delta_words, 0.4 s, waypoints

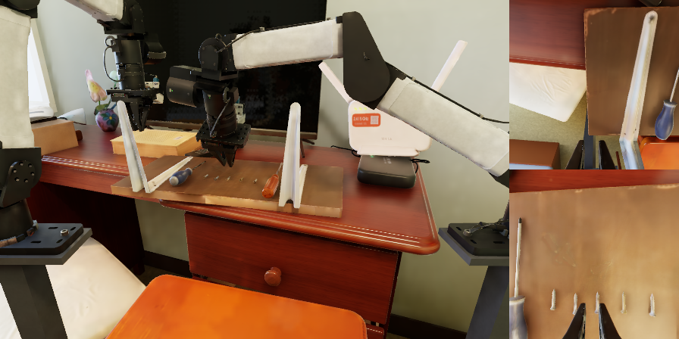R -65 225 659, 2 90 43, 96 10 -25, 14. L -286 157 733, -1 100 -1, 97 1 -26, 15. Camera 289, 0 35 94, 100 1 0

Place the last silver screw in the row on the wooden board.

R right 46 up 36 near 10 tipnear 5 tipright 1 open 1 L right 0 open 1
